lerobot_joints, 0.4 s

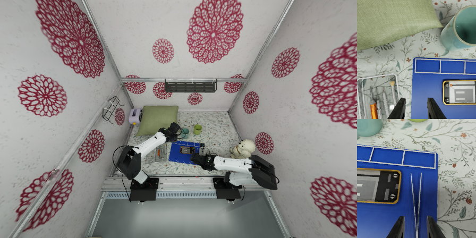R joints 65 77 34 -29 37 61, 198 -125 68, 67 -4 -74, -4 -100 2, 28. L joints -37 91 70 -47 -12 -28, 308 111 140, 44 -6 -90, -12 -99 0, 30. Camera -127 64 887, 66 -1 -75, -1 -100 1
{"right_j1.pos": 64.9, "right_j2.pos": 76.8, "right_j3.pos": 34.2, "right_j4.pos": -28.9, "right_j5.pos": 37.3, "right_j6.pos": 60.5, "right_grip.pos": 30, "left_j1.pos": -37.4, "left_j2.pos": 91.1, "left_j3.pos": 69.7, "left_j4.pos": -46.7, "left_j5.pos": -12.2, "left_j6.pos": -28.1, "left_grip.pos": 32}

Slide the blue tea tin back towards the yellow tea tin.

{"right_j1.pos": 64.9, "right_j2.pos": 76.8, "right_j3.pos": 34.2, "right_j4.pos": -28.9, "right_j5.pos": 37.3, "right_j6.pos": 60.5, "right_grip.pos": 31, "left_j1.pos": -35.6, "left_j2.pos": 108.0, "left_j3.pos": 90.9, "left_j4.pos": -54.1, "left_j5.pos": -5.9, "left_j6.pos": -22.6, "left_grip.pos": 33}
